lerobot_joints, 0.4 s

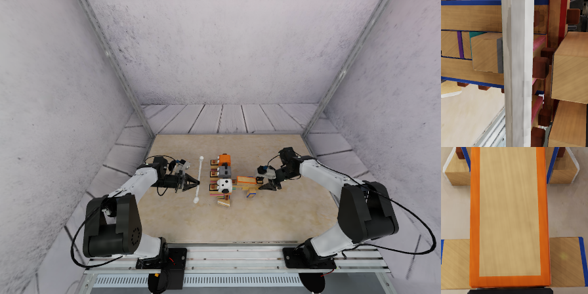R joints 10 95 62 -46 -45 -77, 294 -137 118, 1 71 -71, 100 0 1, 56. L joints 5 89 54 -56 70 3, 263 170 174, 8 -94 -34, 0 -34 94, 9. Camera -43 62 784, 65 0 -76, 0 -100 0
{"right_j1.pos": 9.7, "right_j2.pos": 95.2, "right_j3.pos": 62.1, "right_j4.pos": -46.4, "right_j5.pos": -44.9, "right_j6.pos": -76.9, "right_grip.pos": 61, "left_j1.pos": 5.3, "left_j2.pos": 88.6, "left_j3.pos": 54.3, "left_j4.pos": -56.3, "left_j5.pos": 70.4, "left_j6.pos": 2.8, "left_grip.pos": 10}

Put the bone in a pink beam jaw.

{"right_j1.pos": 9.7, "right_j2.pos": 95.2, "right_j3.pos": 62.0, "right_j4.pos": -46.4, "right_j5.pos": -44.9, "right_j6.pos": -76.8, "right_grip.pos": 18, "left_j1.pos": 5.3, "left_j2.pos": 88.6, "left_j3.pos": 54.3, "left_j4.pos": -56.3, "left_j5.pos": 70.4, "left_j6.pos": 2.8, "left_grip.pos": 0}
